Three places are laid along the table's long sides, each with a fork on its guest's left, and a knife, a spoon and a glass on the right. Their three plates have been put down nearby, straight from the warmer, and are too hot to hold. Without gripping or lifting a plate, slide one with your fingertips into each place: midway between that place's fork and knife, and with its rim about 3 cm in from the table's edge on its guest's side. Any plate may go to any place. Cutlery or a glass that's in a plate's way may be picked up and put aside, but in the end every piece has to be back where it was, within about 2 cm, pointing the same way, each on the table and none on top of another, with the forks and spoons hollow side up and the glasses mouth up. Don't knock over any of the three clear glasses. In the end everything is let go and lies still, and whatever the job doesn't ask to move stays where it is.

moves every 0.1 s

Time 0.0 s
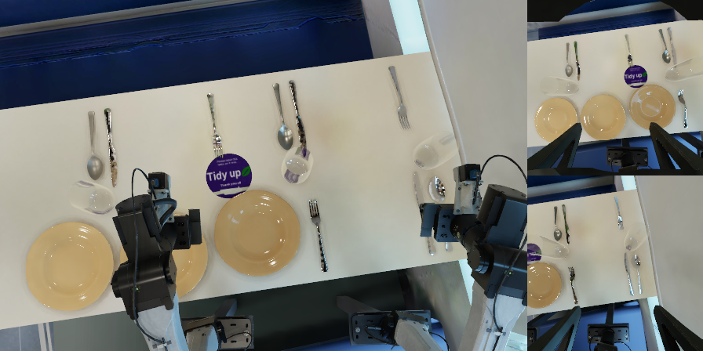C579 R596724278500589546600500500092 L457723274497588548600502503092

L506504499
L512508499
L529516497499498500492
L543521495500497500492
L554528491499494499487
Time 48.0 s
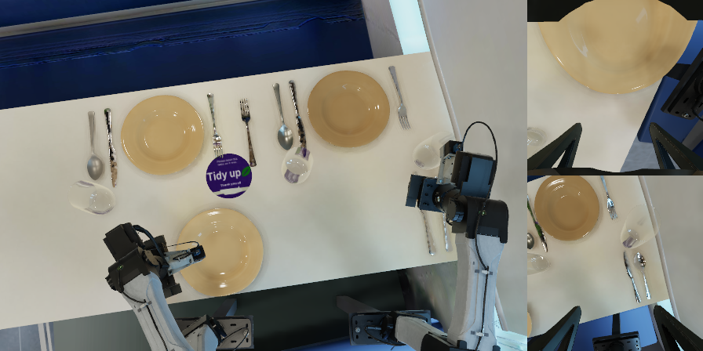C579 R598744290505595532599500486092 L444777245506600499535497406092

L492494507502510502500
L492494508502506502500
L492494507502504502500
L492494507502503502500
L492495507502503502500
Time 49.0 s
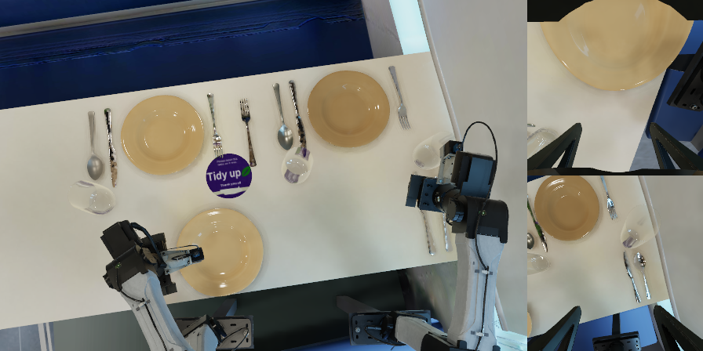C579 R598744290505595532599500486092 L443776247504600501525499403092

hold
L499508500
L499515499
L500531496499498499500
L504545489497498498500
L506548486495498497500
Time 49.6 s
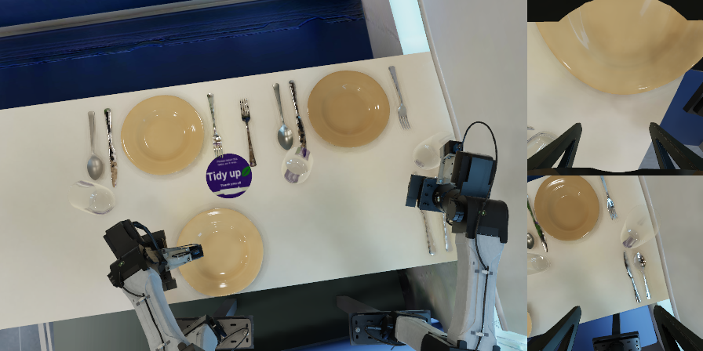C579 R598744290505595532599500486092 L441782250502600504525504403092

L506544486495498497500
L509534489496498497500
L514528489497498497500
L520518492497498497500
L524512494497497497500
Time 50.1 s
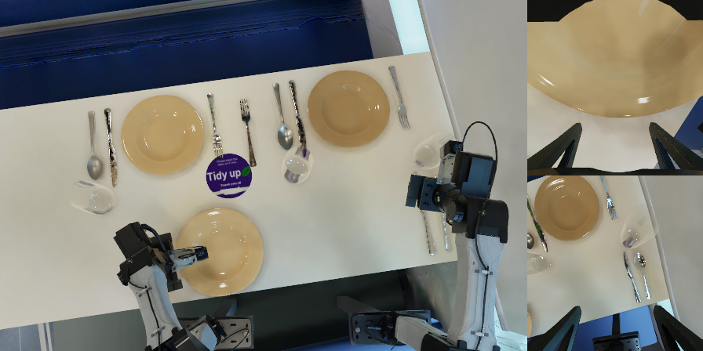C579 R598744290505595532599500486092 L442794248503600502525501403092

L530508500498499497500
L533507502498500497500
L541506506499501496500
L547505509500501495500
L554505509500501493500
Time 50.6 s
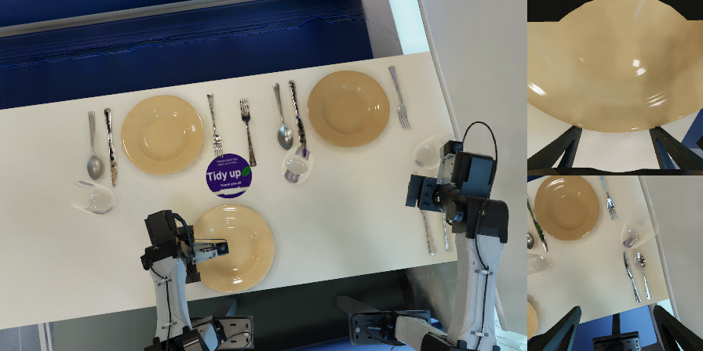C579 R598744290505595532599500486092 L457794254504600501516500401092

L557505508500500492500
L559505506499498491500
L559505504499496491500
L559505503498494491500
L559503504498493492500
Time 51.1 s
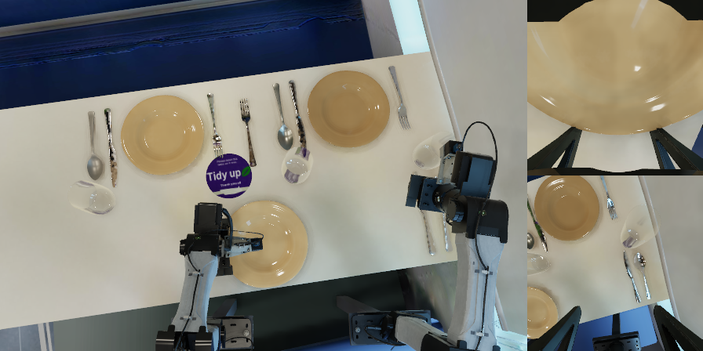C579 R598744290505595532599500486092 L479795258509600502508501400092

L559502504498492492500
L558499506499490493500
L558498505499489494500
L558499504499487495500
L558499504498486496500
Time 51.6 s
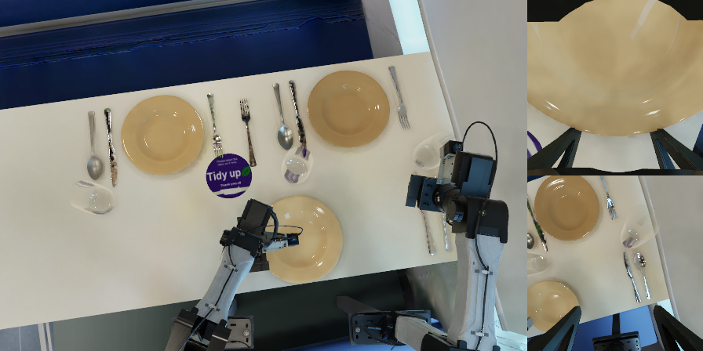C579 R598744290505595532599500486092 L502796261513599503511501401092

L556499504498486497500
L555499506498486497500
L554500507499486498500
L554500509499487499500
L554500511500488499500
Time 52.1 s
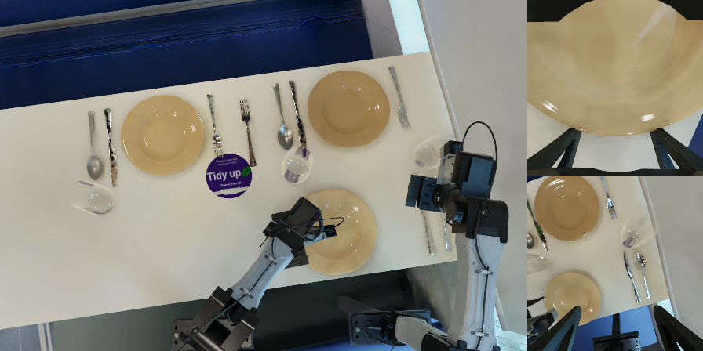C579 R598744290505595532599500486092 L525795264515599503520500402092

L551499512500489499500
L548500511500490500500
L540501509500492500500
L534501507500493500500
L522501504500494501500
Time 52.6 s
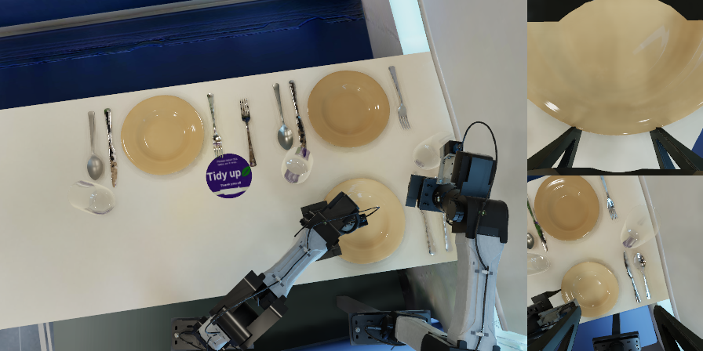C579 R598744290505595532599500486092 L543795269516599505525501403092

L517501503500495501500
L512501502500496501500
L511502502500497500500
L507502501
L504502499
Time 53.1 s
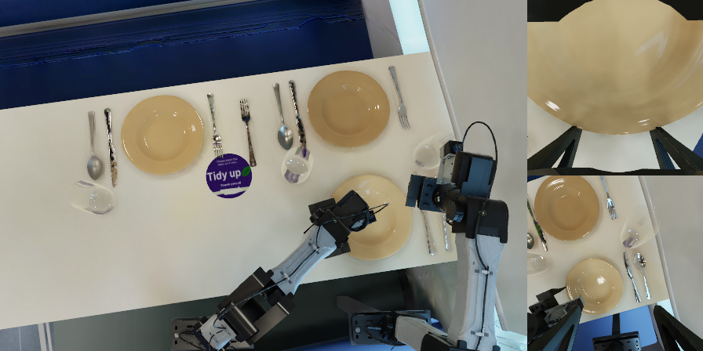C579 R598744290505595532599500486092 L547795270516599506527502404092

L503502498
L502502498
L502502498
L502502498
L502502499
L501502499
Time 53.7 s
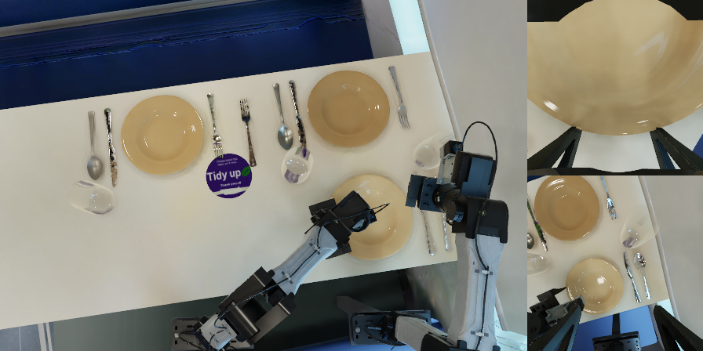C579 R598744290505595532599500486092 L548795270515599506529501404092

hold
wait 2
L494498498
L487496496
L483487494
L479477492
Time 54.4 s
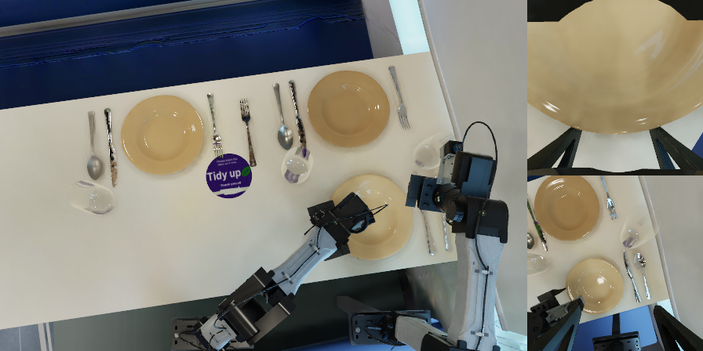C579 R598744290505595532599500486092 L547796269514599505529501404092

L479466497502498498500
L477462503503495497500
L464464514503487495495
L453465522504481494495
L444467528504474493493
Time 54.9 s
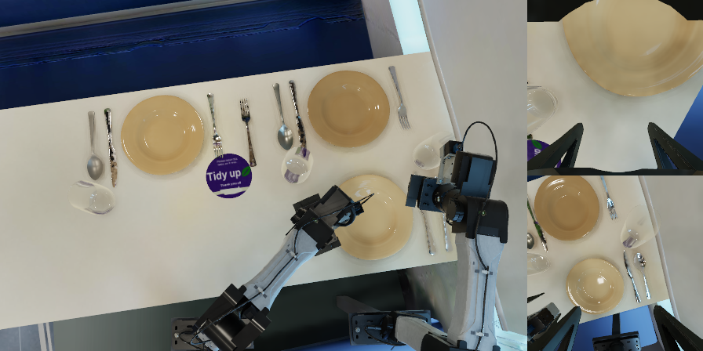C579 R598744290505595532599500486092 L539783273518598511539503408088

L441469528504472493495
L441476529504470493492
L442480531504469494494
L446486535503468495489
L448490539503468496491
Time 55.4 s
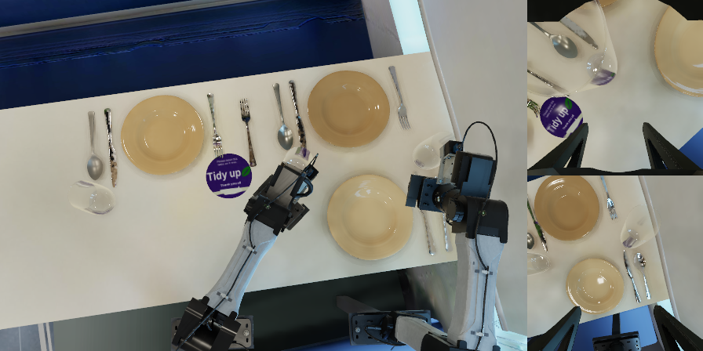C579 R598744290505595532599500486092 L515773289518595525575503433072

L452493545503467497487
L456495552503466497491
L460501554501466498487
L463504553500467499491
L467504555500466499488
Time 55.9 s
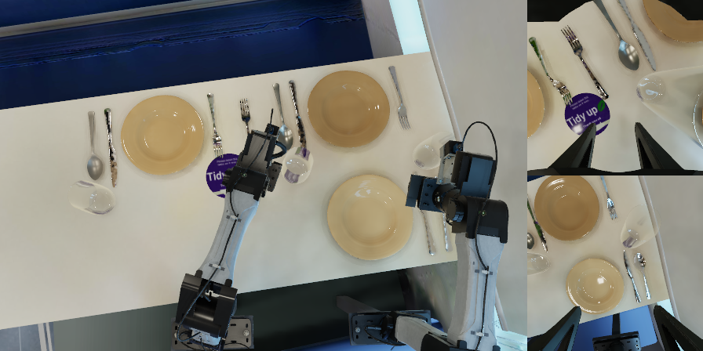C579 R598744290505595532599500486092 L502773310509594533595501469052

L469504556499465499491
L473504554499466499489
L476503551500468500493
L480502538500474500494
L483500528501480501500
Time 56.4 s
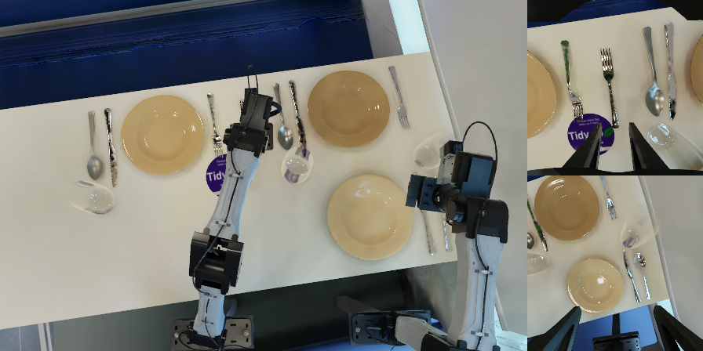C579 R598744290505595532599500486092 L497776330499595532600500502038

L485499515501487501500
L486498508501492501500
L486499502500495501500
L487500501500496501500
L487500501500497502500
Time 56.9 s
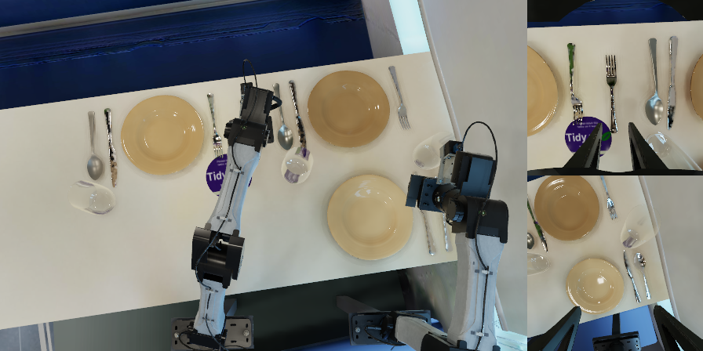C579 R598744290505595532599500486092 L496775333497594533599499512037

L487500501499497502500
L489500501
L493500501
L498501500
hold
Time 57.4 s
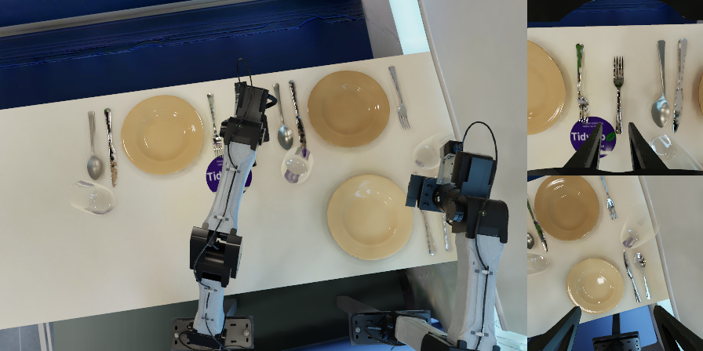C579 R598744290505595532599500486092 L493775333494595532599501514037

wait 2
L501508502
L502515505
L502527509
L502536510499499500500
L501540506
L500542501
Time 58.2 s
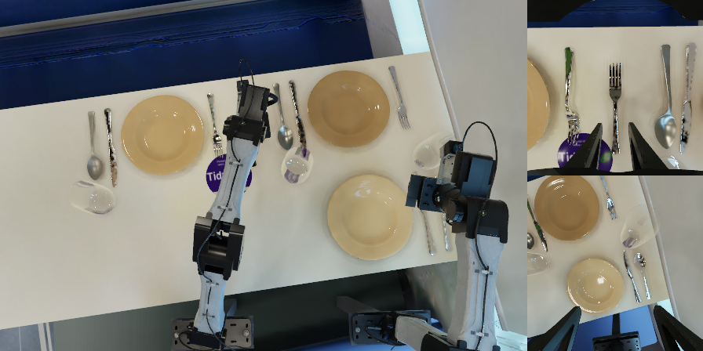C579 R598744290505595532599500486092 L494785339495594535599500515037

L499538496497500500500
L499535494497500500500
L498527492497500501500
L498521492497500501500
L499515493497500500500
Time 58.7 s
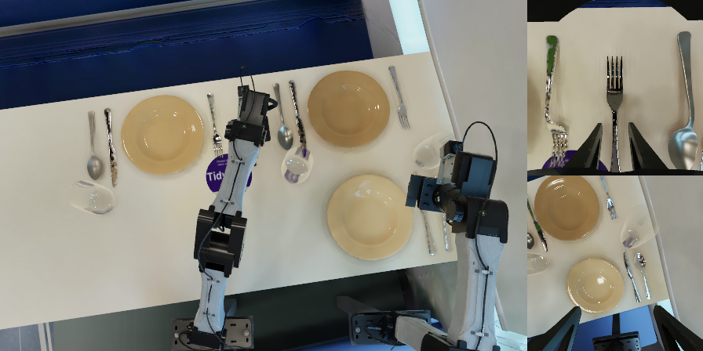C579 R598744290505595532599500486092 L494793339495594534599500515037

L499512494
L499511494
L499510494
L499510494
L499509495
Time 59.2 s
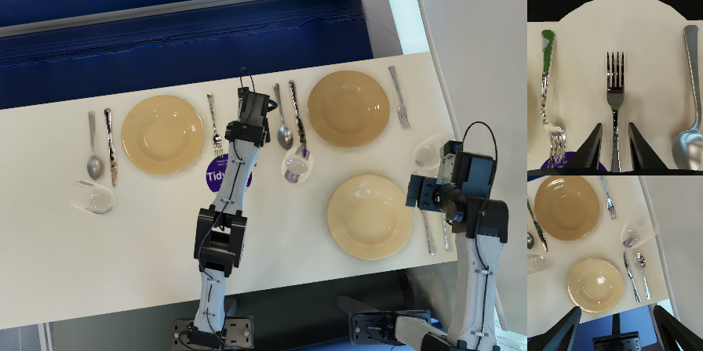C579 R598744290505595532599500486092 L494795338494594533599501515037

L500506497
L500503498
hold
hold
hold
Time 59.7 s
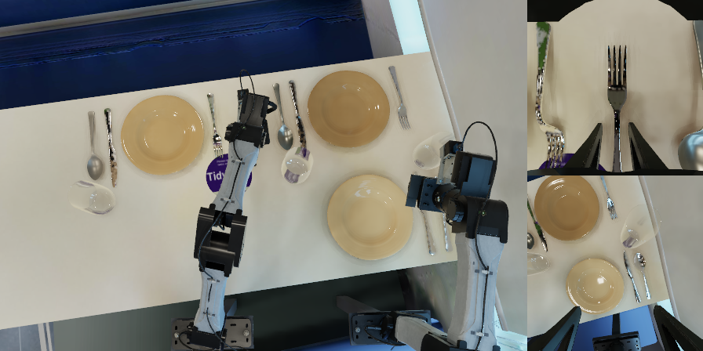C579 R598744290505595532599500486092 L493796337494595532599501515037

L501498501
L501498500
L501498500
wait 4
L500498500500500500464
L500498500500500500464
L500498501500500500487
L500498501500500500494
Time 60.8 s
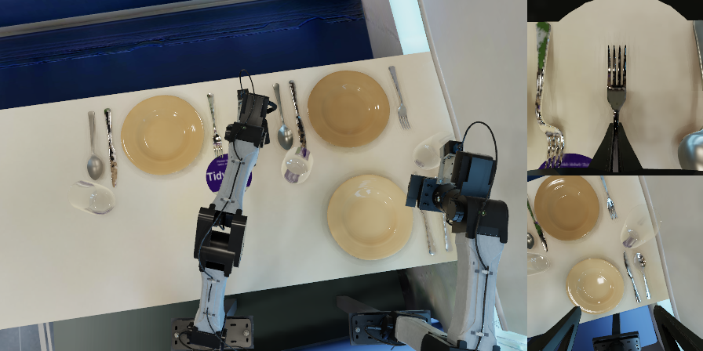C579 R598744290505595532599500486092 L493796337494595532599501515007

L500498501500500500494
L500498501500500500494
L500498501
L500498501
L500498501
L500498502
L500499502
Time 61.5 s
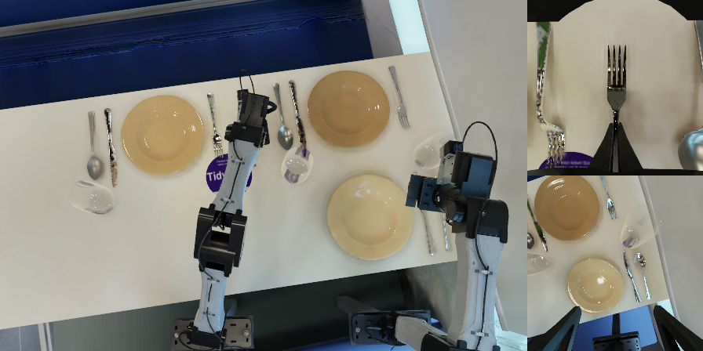C579 R598744290505595532599500486092 L493796337494595531599501515007

L501499502
L501499502
L501499502
L500499502
L500499502
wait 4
L500493501
L500486501
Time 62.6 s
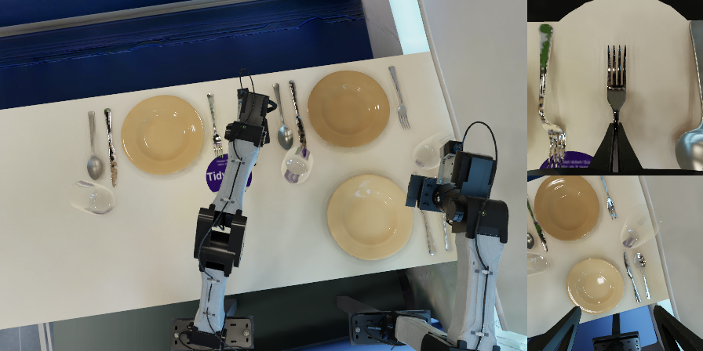C579 R598744290505595532599500486092 L493795337494595532599501515007

L500476500
L500469499
L499471493
L498476486
L494480464
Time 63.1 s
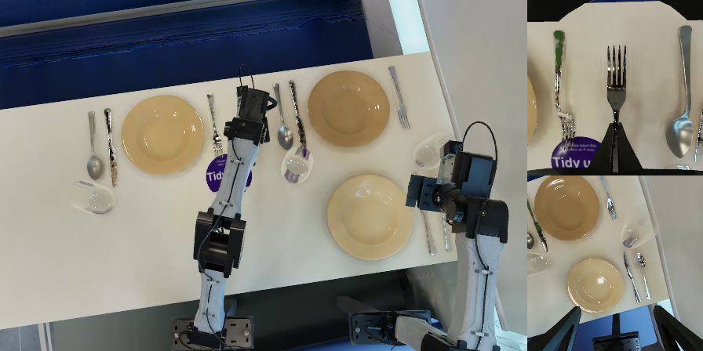C579 R598744290505595532599500486092 L493790335494595530599502515007

L491478446
L492478432502501500494
L495481428
L506488423
L515493421
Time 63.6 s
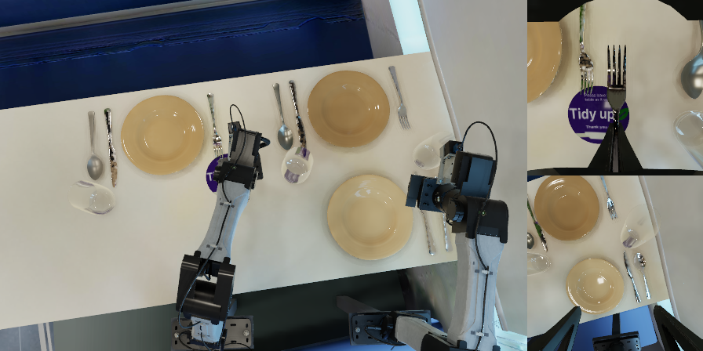C579 R598744290505595532599500486092 L490785309495595531599500515007

L530496421501500500494
L535496425502498501494
L539496430502496501494
L541497434502494502494
L545499440501493502494
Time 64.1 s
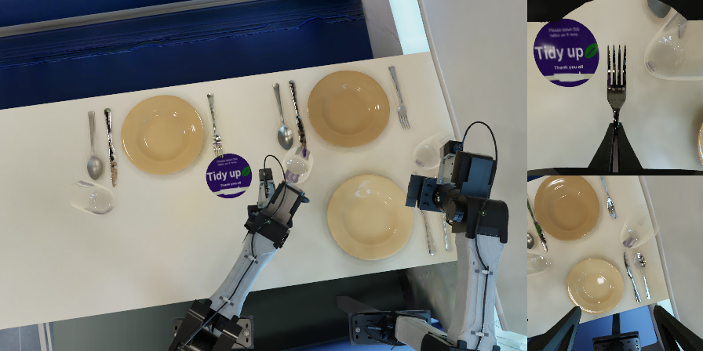C579 R598744290505595532599500486092 L507784283497595531599499512007

L548501447502493502494
L549501462503494502494
L550500475503494502494
L546500490503495501494
L542500495504496501494
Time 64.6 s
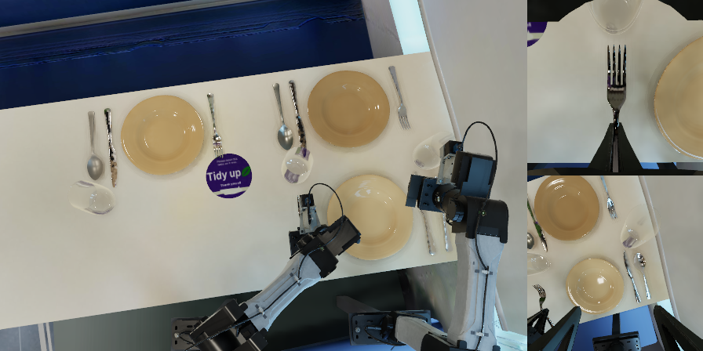C579 R598744290505595532599500486092 L531785268496595530599500512007

L532503496503497502494
L526506496503499502494
L514511497503499502494
L505513498503499502494
L500514499503500502494
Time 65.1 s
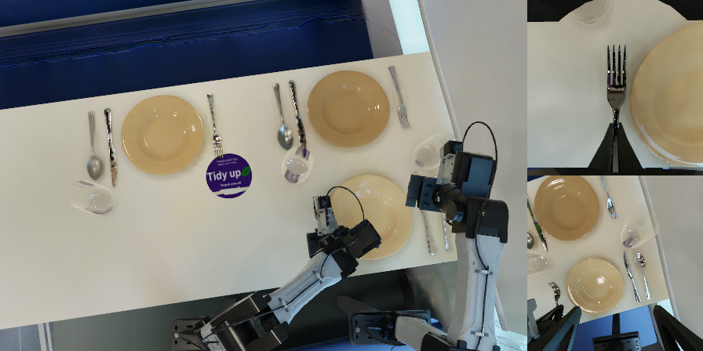C579 R598744290505595532599500486092 L543788268497595532599498515007

L496516497502500503494
L493518494501501505494
L489521492500501506494
L489520492500501506494
L489518492500501506494
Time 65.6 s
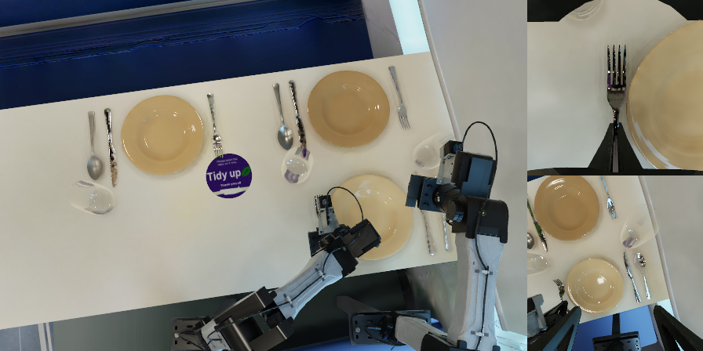C579 R598744290505595532599500486092 L544792269498595532599497515007

L490513492500501506494
L490511492501501505494
L490509492501501505494
L489508492501501505494
L490507492501501505494
